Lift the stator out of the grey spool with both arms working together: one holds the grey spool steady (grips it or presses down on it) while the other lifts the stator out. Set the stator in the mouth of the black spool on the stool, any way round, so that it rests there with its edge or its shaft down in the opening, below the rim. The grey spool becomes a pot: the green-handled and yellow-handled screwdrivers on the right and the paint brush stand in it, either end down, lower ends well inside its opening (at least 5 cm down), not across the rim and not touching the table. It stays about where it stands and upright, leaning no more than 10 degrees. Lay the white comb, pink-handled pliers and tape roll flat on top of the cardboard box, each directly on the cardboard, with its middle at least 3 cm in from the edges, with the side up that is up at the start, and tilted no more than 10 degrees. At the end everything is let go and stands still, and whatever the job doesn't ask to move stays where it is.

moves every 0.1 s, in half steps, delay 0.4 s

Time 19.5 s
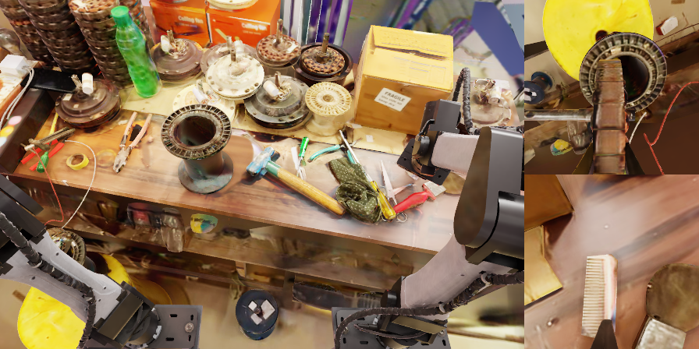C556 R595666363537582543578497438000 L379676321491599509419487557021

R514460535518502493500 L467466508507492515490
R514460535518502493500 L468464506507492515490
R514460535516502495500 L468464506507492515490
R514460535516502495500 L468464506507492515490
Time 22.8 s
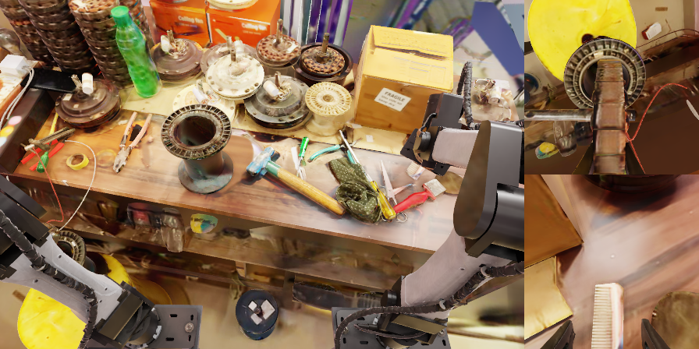C556 R598665370541578548578499437057 L374673322483598512418479553021

R504520508 L506550502
R504524505500502503500 L510552500496504495490
R502528501 L514554498496504495490
R501528498 L514554498496504495490
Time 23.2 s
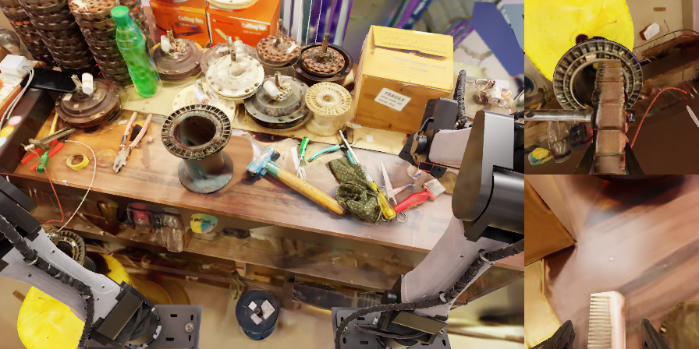C556 R600669372541577548577499436057 L371677324482597513418478553021

R500524497 L514548498
R501522496 L514546498
R499522494 L513542499
R499524492 L513540499
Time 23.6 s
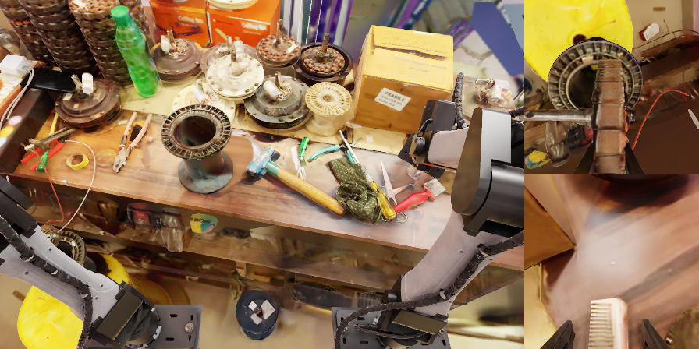C556 R600670373541577549577499436057 L371679324482598513418478553021

R497524490 L514538498
R497522490 L514538498
R497522490 L514536498
R496522489495502504500 L514536498
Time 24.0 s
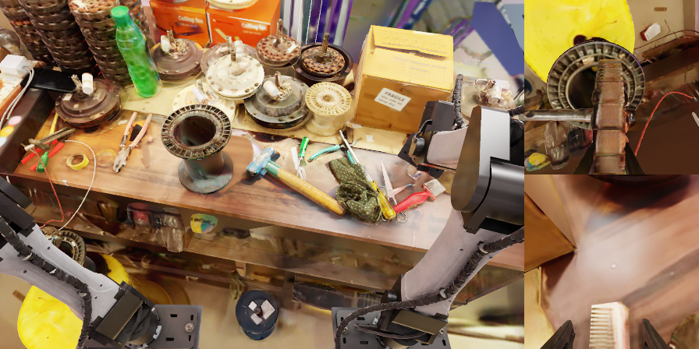C556 R601670373542576549577499436057 L371681324482598512418478553021

R496522489495502504500 L516536499
R496522489495502504500 L514536498
R497524488495502504500 L514536498
R496522489495502504500 L514536498
R496520489 L514536498
R497516490 L514536498
R497516490 L516532499
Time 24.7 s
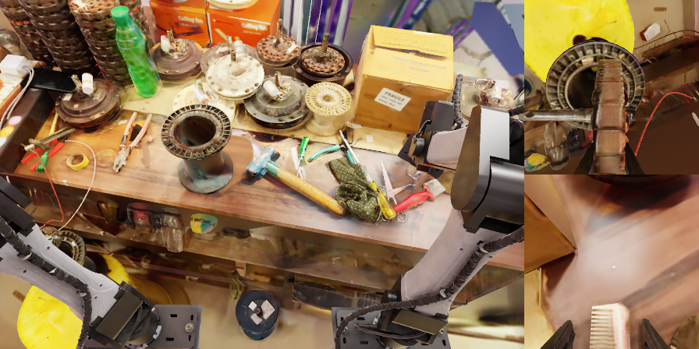C556 R601671374542576549577500436057 L371681324482598512418478553021

R497516490 L513520499
R497516490 L507510500
R497516490 L504506498
R497516490 L504506498
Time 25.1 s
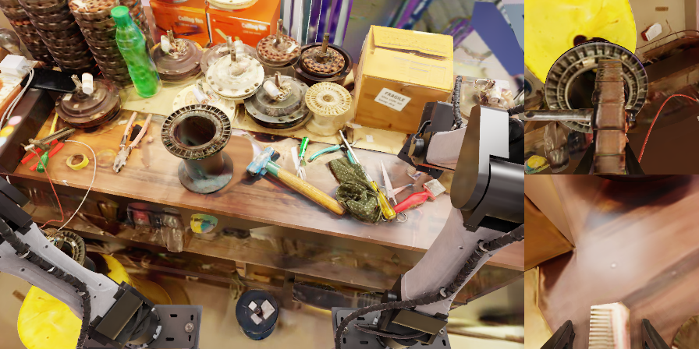C556 R601671373542577549577500436057 L372684324483598512418479554021

R497514490 L504506498
R497514490 L504506498
R497514490 L504506498
R496514489 L504506498
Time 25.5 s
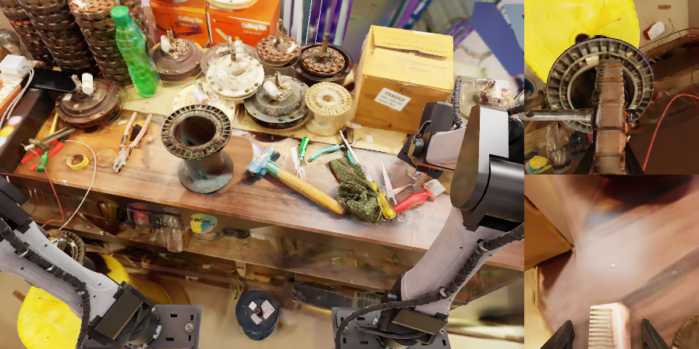C556 R601672373542577549576500435057 L373684324483598512418479554021

R496514489 L504506498
R496514489 L504506498
R496514489 L504506498
R496514489495498504500 L504506498
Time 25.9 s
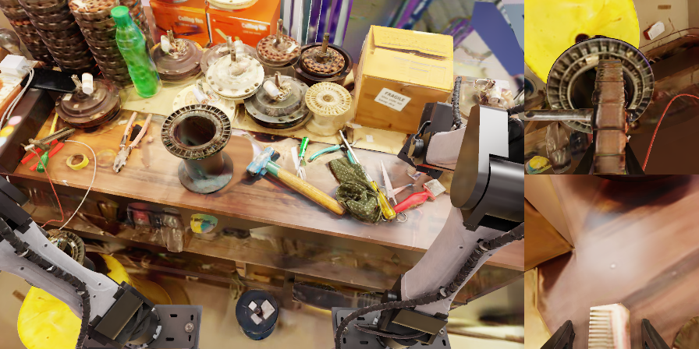C556 R601672374542576549576500435057 L373684324483598512418479554021

R496514489495498504500 L504506498
R496512489495498504460 L504506498498500499540
R496512489493498502460 L504506498498500499540
R492512491493498502461 L506506495500500497540
R492512491493498502473 L519510487494500491520
